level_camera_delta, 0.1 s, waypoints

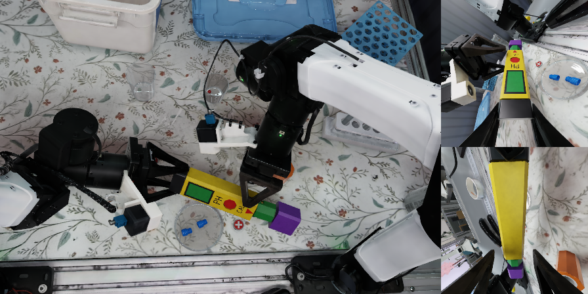R 117 584 146, -22 80 -56, 25 60 76, 59. L -4 605 166, 96 29 0, -24 80 -55, 44. Camera 694, 11 93 35, 99 -11 0

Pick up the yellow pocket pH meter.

R502499498499499499501 L500502500499501501456
